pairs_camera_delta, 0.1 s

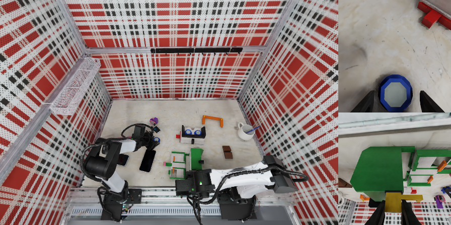R 135 325 720, 5 16 99, -100 -5 6, 20. L -94 192 949, 53 11 84, 65 59 -49, 64. Camera 885, 0 -63 -77

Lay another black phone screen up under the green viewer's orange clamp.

R: position x=+0 y=+0 z=+0 grip=-13 | L: position x=-20 y=+10 z=-38 rotation rx=-7.9 ry=-6.7 rz=-1.6 grip=-1
